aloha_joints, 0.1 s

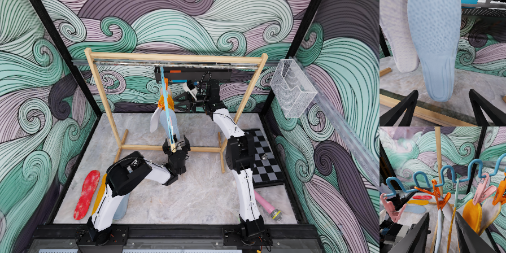R joints 14 136 127 7 -81 -2, 497 4 324, -10 99 0, 99 10 0, 43. L joints -50 128 62 62 -60 -9, 427 15 129, 99 17 -3, 17 -98 11, 91. Camera -129 -61 880, 65 0 -76, 0 -100 0
[-0.877, 2.230, 1.088, 1.089, -1.053, -0.156, 0.98, 0.250, 2.374, 2.213, 0.119, -1.419, -0.043, 0.46]

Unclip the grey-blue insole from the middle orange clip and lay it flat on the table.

[-0.868, 2.257, 1.105, 1.143, -1.056, -0.146, 0.99, 0.250, 2.374, 2.213, 0.119, -1.419, -0.043, 0.47]
